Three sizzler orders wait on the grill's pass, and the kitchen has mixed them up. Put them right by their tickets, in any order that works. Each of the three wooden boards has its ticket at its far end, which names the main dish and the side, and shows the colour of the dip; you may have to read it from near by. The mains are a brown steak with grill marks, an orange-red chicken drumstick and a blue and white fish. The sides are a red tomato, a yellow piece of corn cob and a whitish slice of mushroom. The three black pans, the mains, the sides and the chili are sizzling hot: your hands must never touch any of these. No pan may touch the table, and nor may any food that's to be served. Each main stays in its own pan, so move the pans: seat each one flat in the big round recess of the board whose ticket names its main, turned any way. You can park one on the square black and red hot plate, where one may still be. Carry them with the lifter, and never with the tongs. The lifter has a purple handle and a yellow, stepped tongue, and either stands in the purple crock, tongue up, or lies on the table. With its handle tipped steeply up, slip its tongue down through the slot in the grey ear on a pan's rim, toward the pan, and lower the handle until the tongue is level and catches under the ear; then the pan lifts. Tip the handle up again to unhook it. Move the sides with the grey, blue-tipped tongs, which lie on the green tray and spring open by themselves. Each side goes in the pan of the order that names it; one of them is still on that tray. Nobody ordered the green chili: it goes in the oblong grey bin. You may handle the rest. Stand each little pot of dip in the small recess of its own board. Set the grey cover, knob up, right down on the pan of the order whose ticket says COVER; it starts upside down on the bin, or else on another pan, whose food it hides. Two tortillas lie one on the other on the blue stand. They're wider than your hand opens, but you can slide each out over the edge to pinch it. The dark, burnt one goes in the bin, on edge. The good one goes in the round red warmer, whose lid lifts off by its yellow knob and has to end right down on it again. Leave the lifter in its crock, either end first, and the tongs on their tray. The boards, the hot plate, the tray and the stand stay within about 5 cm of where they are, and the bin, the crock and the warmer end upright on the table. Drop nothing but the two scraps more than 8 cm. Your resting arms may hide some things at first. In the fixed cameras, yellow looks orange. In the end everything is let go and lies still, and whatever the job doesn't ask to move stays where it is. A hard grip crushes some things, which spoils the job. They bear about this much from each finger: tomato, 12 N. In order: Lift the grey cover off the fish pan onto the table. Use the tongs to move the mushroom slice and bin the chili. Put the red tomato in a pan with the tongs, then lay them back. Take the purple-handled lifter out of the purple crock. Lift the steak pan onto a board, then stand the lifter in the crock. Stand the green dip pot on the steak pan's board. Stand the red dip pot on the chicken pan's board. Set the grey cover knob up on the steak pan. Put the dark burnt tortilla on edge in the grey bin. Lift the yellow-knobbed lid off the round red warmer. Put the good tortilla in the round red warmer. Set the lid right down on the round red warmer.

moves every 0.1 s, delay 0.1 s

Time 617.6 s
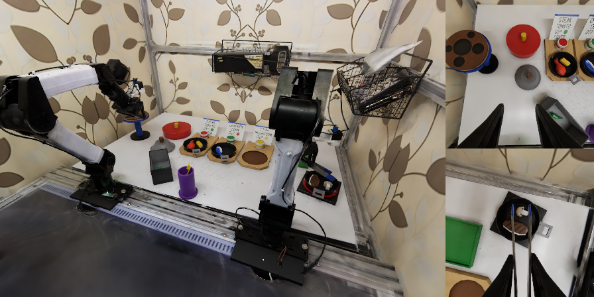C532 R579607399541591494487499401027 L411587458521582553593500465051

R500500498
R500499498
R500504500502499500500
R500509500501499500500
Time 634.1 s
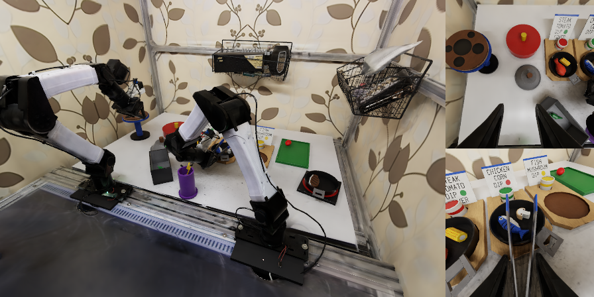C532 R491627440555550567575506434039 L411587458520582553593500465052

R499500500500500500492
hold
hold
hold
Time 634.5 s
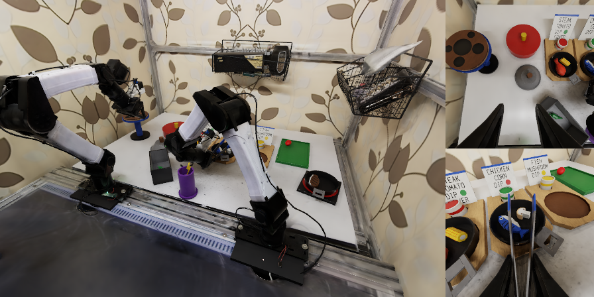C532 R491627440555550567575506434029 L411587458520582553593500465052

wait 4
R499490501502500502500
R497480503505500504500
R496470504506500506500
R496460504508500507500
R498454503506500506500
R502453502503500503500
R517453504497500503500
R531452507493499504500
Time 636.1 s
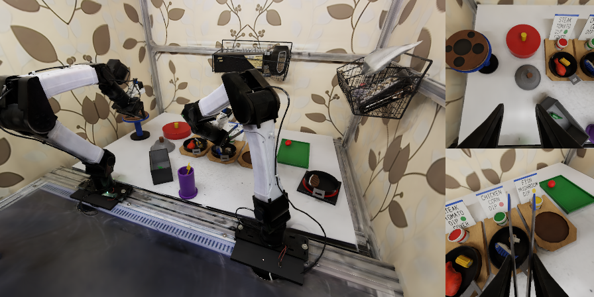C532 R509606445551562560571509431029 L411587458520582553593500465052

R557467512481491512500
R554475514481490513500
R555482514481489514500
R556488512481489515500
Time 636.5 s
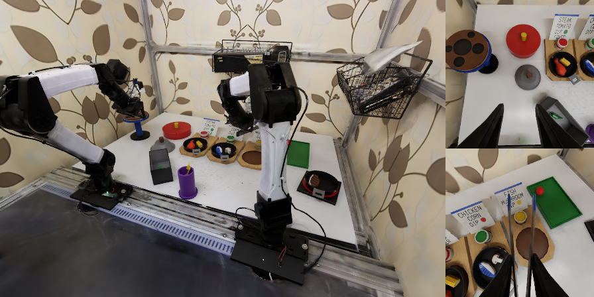C532 R532597450543578546570504429029 L411587458520582553593500465052

R557499513481489516500
R558508513481489516500
R555513512482488517500
R552513511483488516500
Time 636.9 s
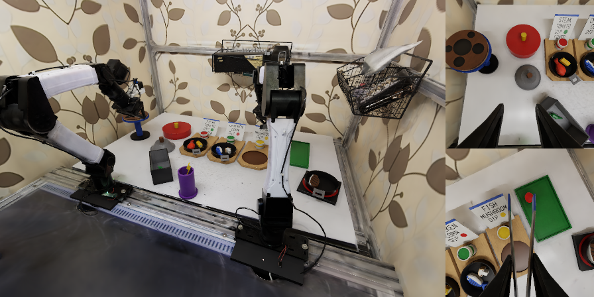C532 R556598456529591530571501429029 L411587458520582553593500465052

R537514508486489514500
R523514504489490512500
R506514498492492508500
R495513499495493506500
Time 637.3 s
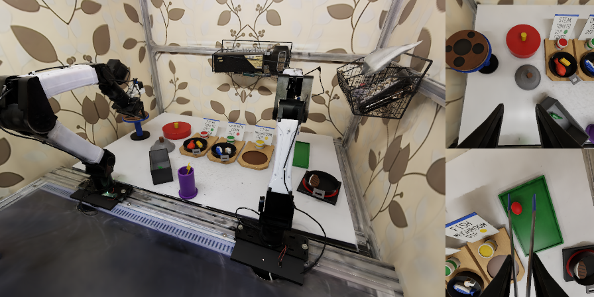C532 R573605460517597516573499432029 L411587458520582553593500465052

R492507500499495504500
R495503503501496502500
R496500503502497501500
R497499503502498501500
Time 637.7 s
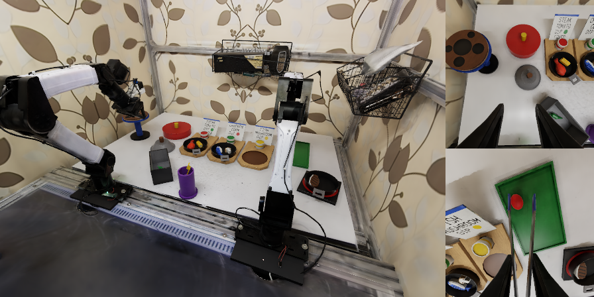C532 R572609459512599512575499434029 L411587458520582553593500465052

R497498504502498501500
R497497505503498501500
R497497505503498500500
R498496505503498500500
R498496504503499500500
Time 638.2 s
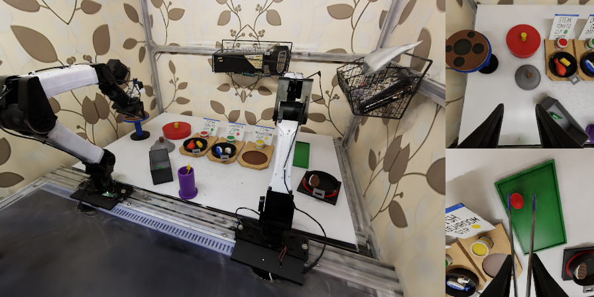C532 R572610458512599511576499435029 L411587458520582553593500465052

R498496504
R498496503
R498494502
R499494501
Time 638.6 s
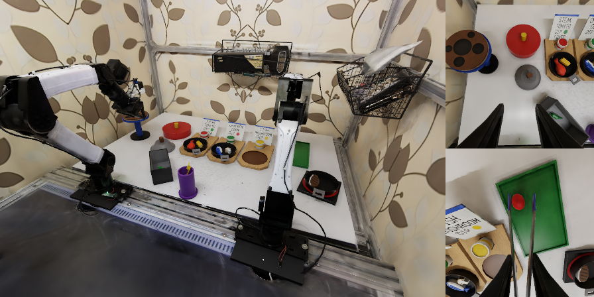C532 R572610459511599512576499435029 L411587458520582553593500465052

R499494500
R499494500
R499494500
R500494500
R500494500
R500495500
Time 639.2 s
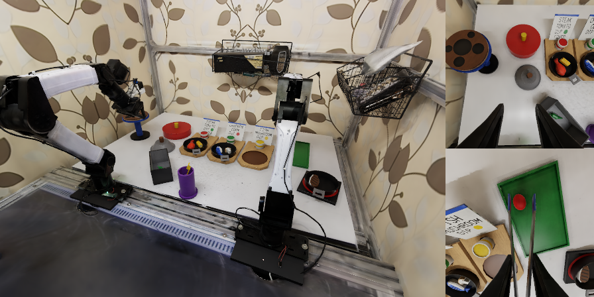C532 R572610460511598513576500435029 L411587458520582553593500465052

R500497499
hold
hold
hold
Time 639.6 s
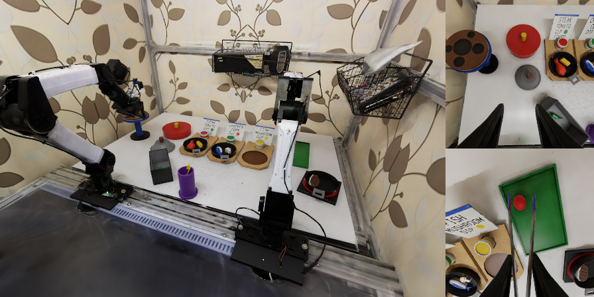C532 R572609459512598514576500435029 L411587458520582553593500465052

hold
R500501500
R499501501
R498502502
R497502502
R497503502
R497504503
R498507503
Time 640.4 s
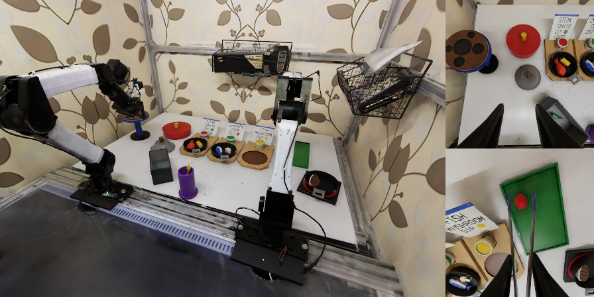C532 R571609460512598514577500436029 L411587458520582553593500465052

R498510502499500501500
R499515502
R500518502
R500520502498501501500
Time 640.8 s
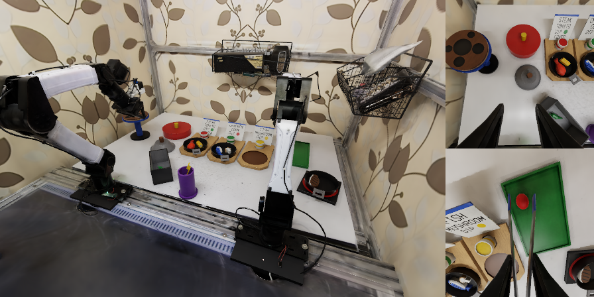C532 R570610460511598514577500436029 L411587458520582553593500465052

R501520503
R501518503
R501520502497501501500
R500519501497501501500
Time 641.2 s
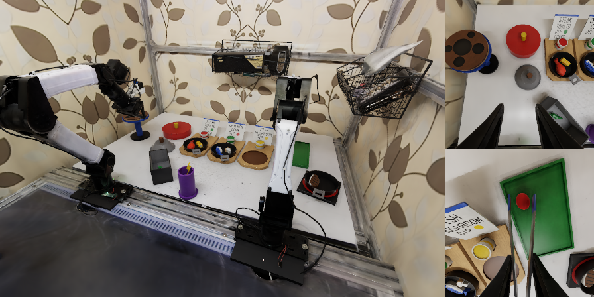C532 R570613460511598514577500436029 L411587458520582553593500465052

R501517502
R501517502
R501517501497501501500
R500517500497501501500
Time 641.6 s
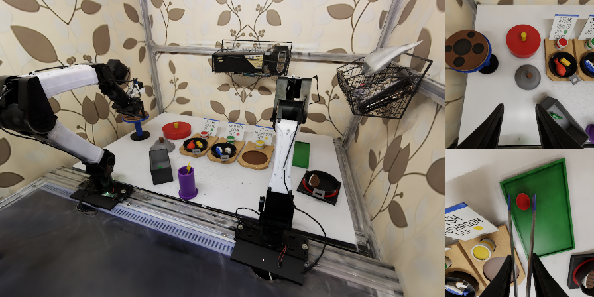C532 R570613460511598515577500436029 L411587458520582553593500465052

R500517500497501501500
R500516500497501501500
R500513499497500501500
R500507499
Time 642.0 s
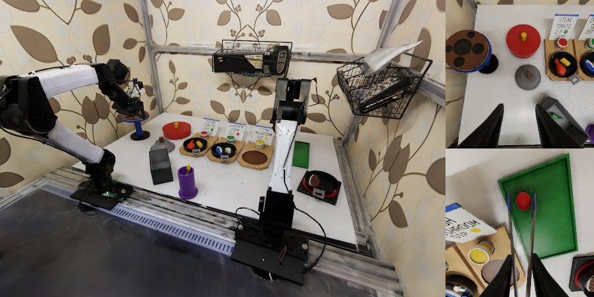C532 R570616461511599513577500436029 L411587458520582553593500465052

hold
R501498500
R500498500
R500498500
R501498500
R501498500
R500498500
R500498500
R500498500
R501498500
R501498500500500499495
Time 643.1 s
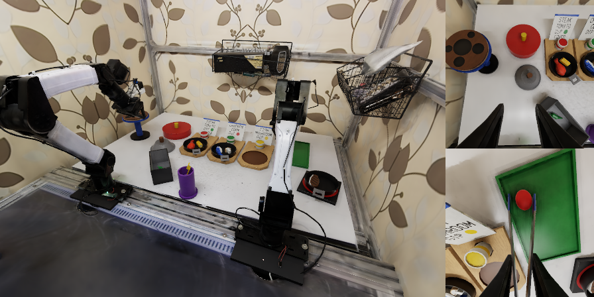C532 R570618460510599511577499436029 L411587458520582553593500465052

R501498500500500499495
R500498501500500500494
R500498501
R500498501
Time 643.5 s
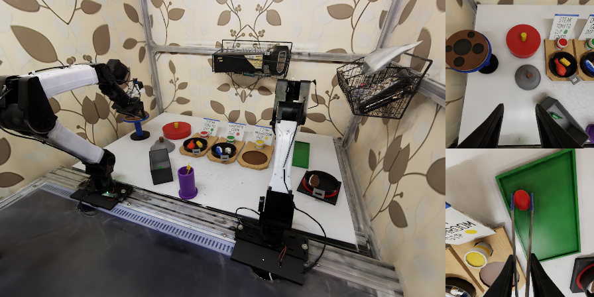C532 R570617461510599512577499436024 L411587458520582553593500465052

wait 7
R500491501503500499500
R501480502505500498500
R501472502507500498500
R500464501508500498500
R500454500510500497500
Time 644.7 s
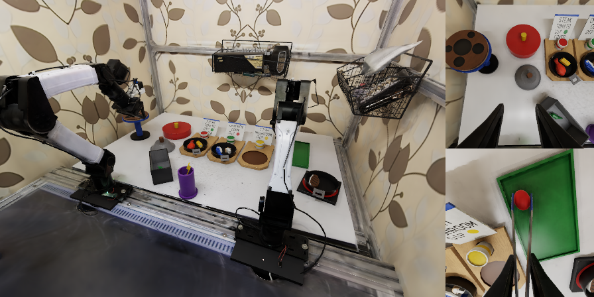C532 R570616461511599512577500436023 L411587458520582553593500465052

R500447499510500497500
R498454491504501499500
R496465484498501500500
R491467470497508501500
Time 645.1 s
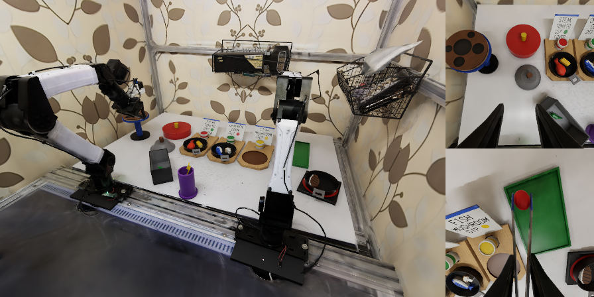C532 R570607461512598517577502436023 L411587458520582553593500465052

R487466459498514501500
R483470447500524501500
R480474441503531500500
R481482440504536499500
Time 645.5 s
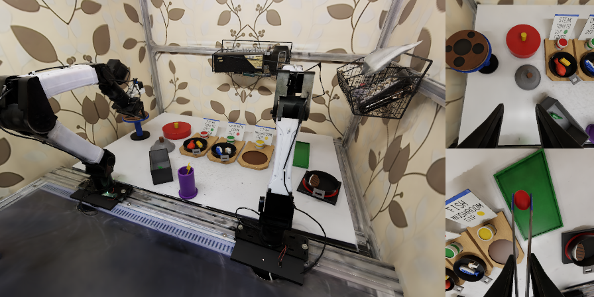C532 R566601449511599511568501427023 L411587458520582553593500465052

R483488444505539498500
R490492449505538497500
R495494449505537497500
R507493449505533497500
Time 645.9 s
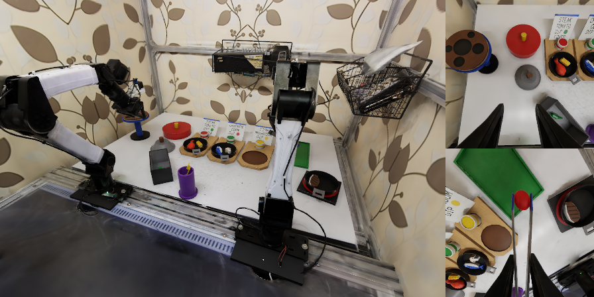C532 R560598429513599506540500408023 L411587458520582553593500465052

R515493448505528496500
R529493447504521496500
R540494445503516495500
R545496448502509495500
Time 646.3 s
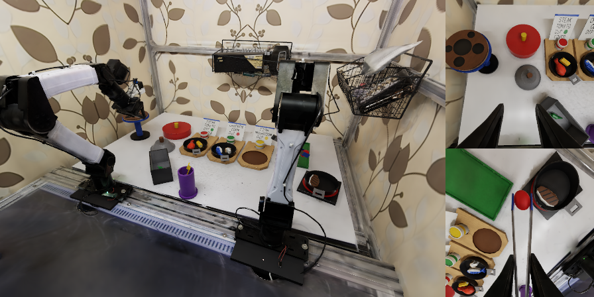C532 R563597413514599505515503401023 L411587458520582553593500465052

R544498452501503495500
R534509464498499497500
R525519474496497499500
R512525486497495499500
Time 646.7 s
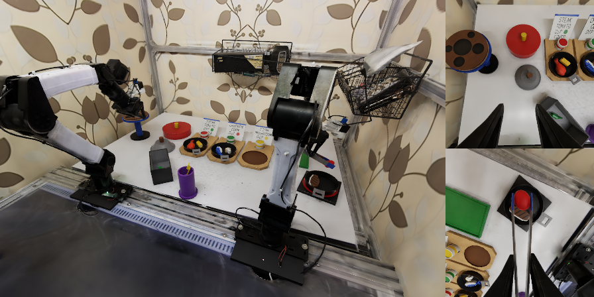C532 R577597398516599503504502400023 L411587458520582553593500465052

R506526494498495499500
R503520498500497499500
R504514500
R503509500
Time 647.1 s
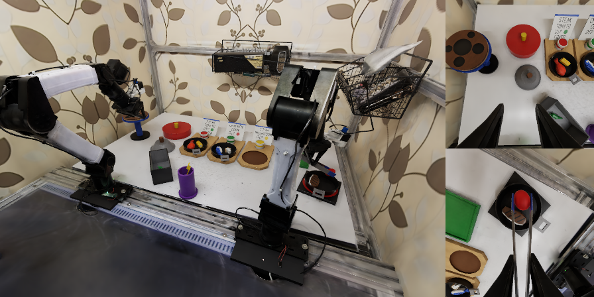C532 R578603396515599501509500400023 L411587458520582553593500465052

R502507499
R501506497
R501506496
R500506496
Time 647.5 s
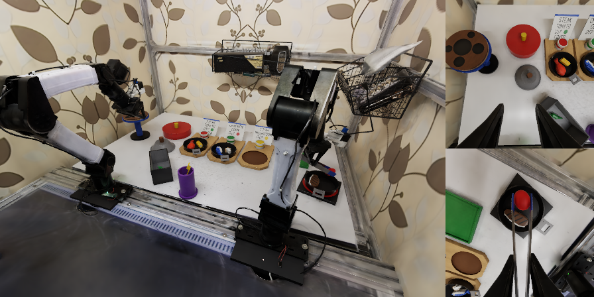C532 R579604397516599503509501400023 L411587458520582553593500465052

R500504496
R501501498
hold
hold
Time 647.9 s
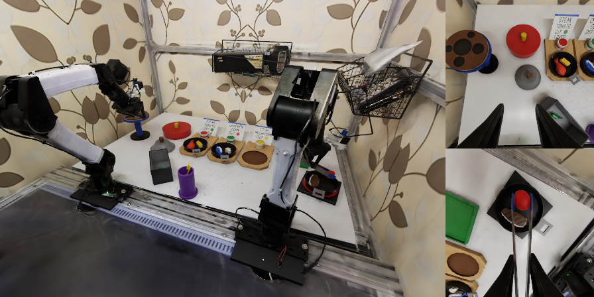C532 R579606396516599502509500400023 L411587458520582553593500465052

hold
hold
hold
hold
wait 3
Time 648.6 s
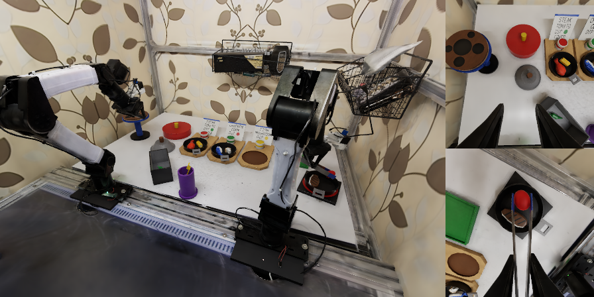C532 R579606396516599502509501400023 L411587458520582553593500465052

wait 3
R501504501
R502507501499500500500
R502512501
R503515502
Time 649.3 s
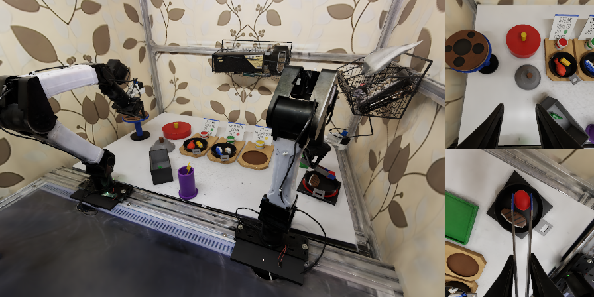C532 R579606396516599502509500400023 L411587458520582553593500465052

R503517502
R503517503
R503516503
R503515503
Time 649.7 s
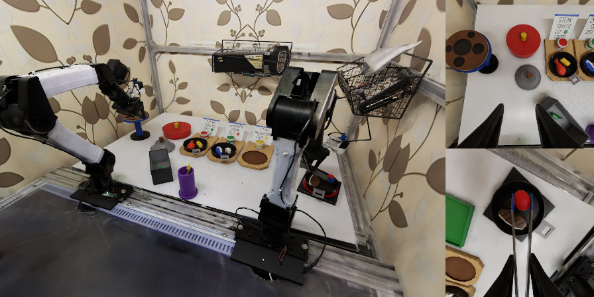C532 R579610396516599502509501400023 L411587458520582553593500465052

R502512503
R502510503
R502508503
R502507502
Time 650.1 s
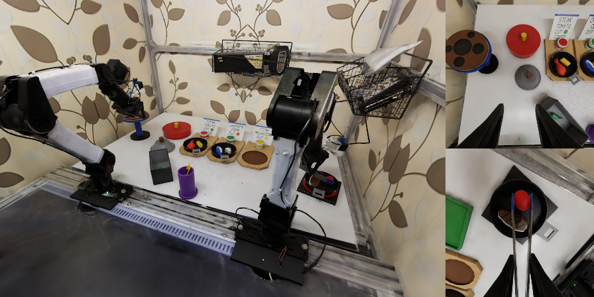C532 R579612396516599502509501400023 L411587458520582553593500465052

R501506501
R501506501
R501506501
R501506501
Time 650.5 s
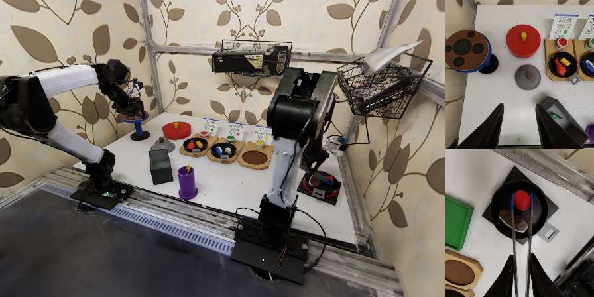C532 R579613396517599503509501400023 L411587458520582553593500465052

R501505501
R500502500
hold
hold
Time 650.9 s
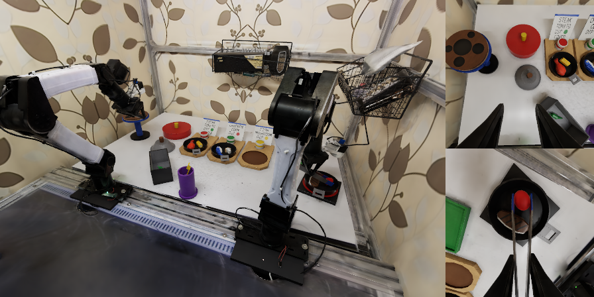C532 R579614396516599501509500400023 L411587458520582553593500465052

hold
R500500500500500500505
R500500500500500500505
hold
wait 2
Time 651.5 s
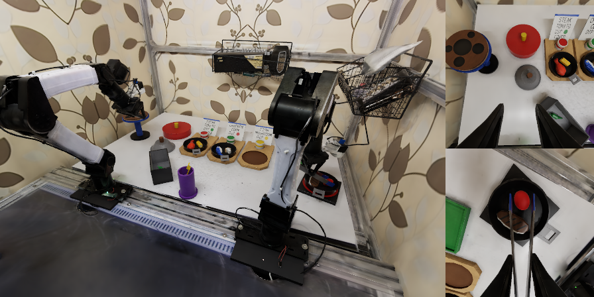C532 R579614396516599501509500400027 L411587458520582553593500465052

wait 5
R500491501503500498500
R501483502506500496500
R501473502508500495500
R501466502509500494500
R500466501504500498500
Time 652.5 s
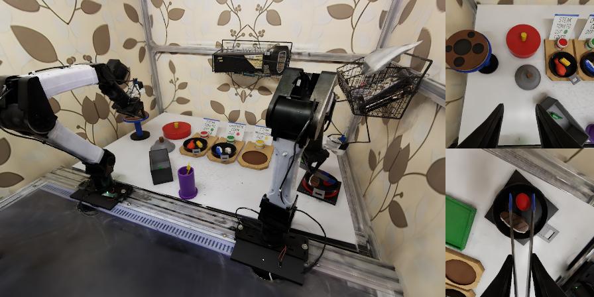C532 R580611396519598505509504400027 L411587458520582553594500465052

R500468500498500502500
R501471506496496502500
R499478510495492502500
R502494525498483497500
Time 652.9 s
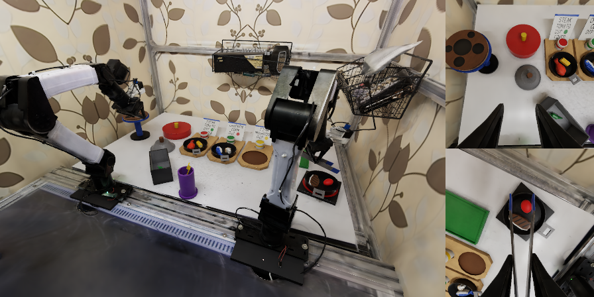C532 R581601399520598507510505401027 L411587458520582553594500465052

R506505541502474492500
R512514558507466487500
R519517571512462484500
R522520576514459482500
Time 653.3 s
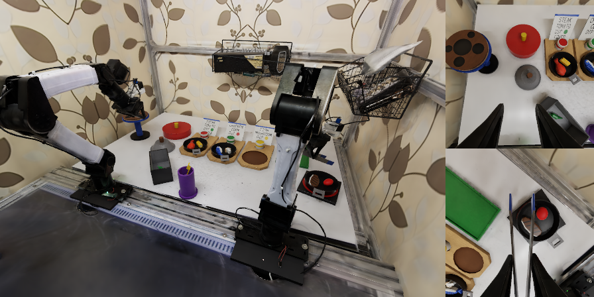C532 R582604409523597512534504406027 L411587458520582553594500465052

R522520581516458481500
R521517585517456480500
R521515588519455480500
R519513586519457481500
